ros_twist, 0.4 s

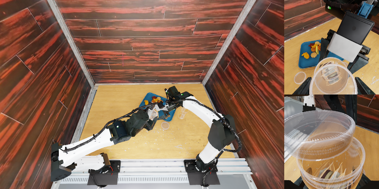R 254 -14 229, -28 87 -41, 91 37 17, 65. L 220 8 293, 70 -55 -46, -63 -77 -3, 66. Camera -112 56 881, 64 1 -77, -1 -100 -1

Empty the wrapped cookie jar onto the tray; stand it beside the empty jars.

right_twist: {linear: {x: 0.002, y: 0.000, z: 0.002}, angular: {x: 0.01, y: 0.00, z: 0.00}}
right_gripper: {position: 0.050}
left_twist: {linear: {x: 0.002, y: 0.004, z: 0.000}, angular: {x: -0.01, y: 0.01, z: 0.01}}
left_gripper: {position: 0.026}
